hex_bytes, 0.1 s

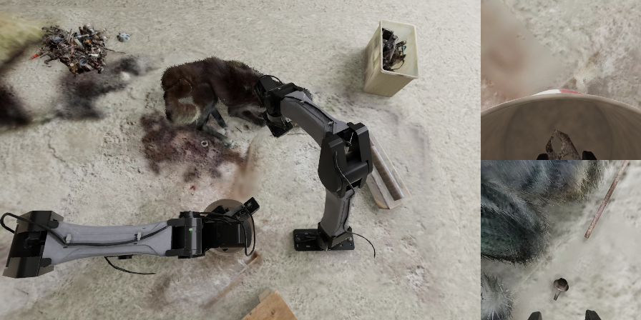R 168 754 402, 22 96 16, 51 3 -86, 31. L 12 696 60, 39 88 26, 58 -2 -81, 25. Camera 818, 4 94 34, 100 -4 0

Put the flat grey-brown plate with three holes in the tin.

7FB7FF80780A80D80FABA7F37FD819800800800C56
